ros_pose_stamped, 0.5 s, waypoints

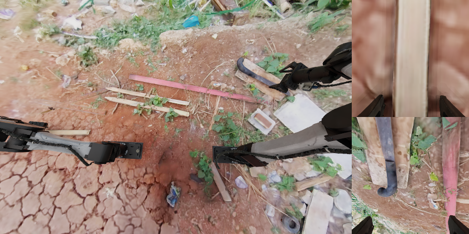R 400 -508 221, 45 9 -89, -83 40 -38, 85. L 76 900 15, -11 40 -91, 99 4 -11, 62. Camera 65 11 683, 23 1 -97, 4 -100 0
right_pose: {position: {x: 0.4001, y: -0.5078, z: 0.2209}, orientation: {x: -0.540, y: 0.808, z: -0.089, w: 0.218}}
right_gripper: {position: 0.0847}
left_pose: {position: {x: 0.0757, y: 0.8997, z: 0.0147}, orientation: {x: -0.685, y: -0.696, z: -0.107, w: 0.187}}
left_gripper: {position: 0.0616}

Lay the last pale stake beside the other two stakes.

right_pose: {position: {x: 0.4002, y: -0.5077, z: 0.2208}, orientation: {x: -0.540, y: 0.808, z: -0.089, w: 0.218}}
right_gripper: {position: 0.0854}
left_pose: {position: {x: 0.0739, y: 0.8884, z: 0.0033}, orientation: {x: -0.690, y: -0.697, z: -0.093, w: 0.173}}
left_gripper: {position: 0.0000}
